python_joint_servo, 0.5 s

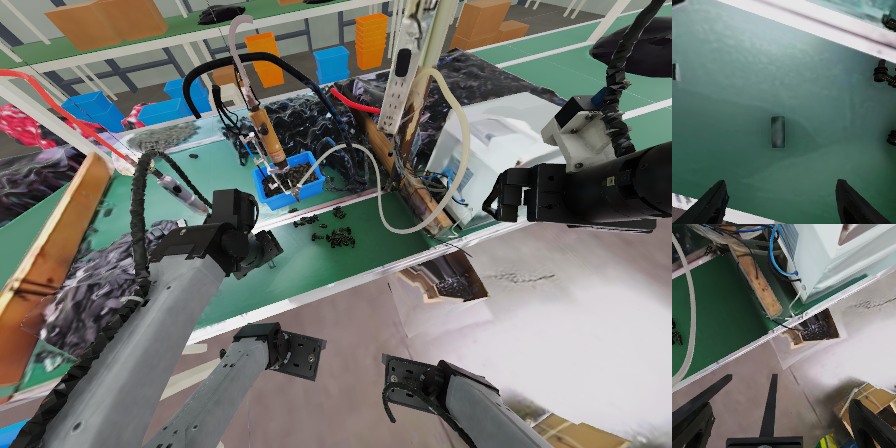R joints -12 76 98 -85 -5 -12, 270 -224 302, 46 -1 -89, 1 -100 2, 93. L joints 14 58 43 -56 -11 -30, 196 266 106, 27 26 -93, 72 -69 1, 74. Camera 56 1 550, 50 17 -85, 19 -98 -8
right.servo_j([-0.210, 1.331, 1.709, -1.475, -0.085, -0.205])
right.gripper.move(0.093)
left.servo_j([0.248, 1.007, 0.743, -0.970, -0.189, -0.521])
left.gripper.move(0.074)

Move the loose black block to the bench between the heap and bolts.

left.servo_j([0.237, 1.004, 0.782, -1.023, -0.210, -0.538])
left.gripper.move(0.075)
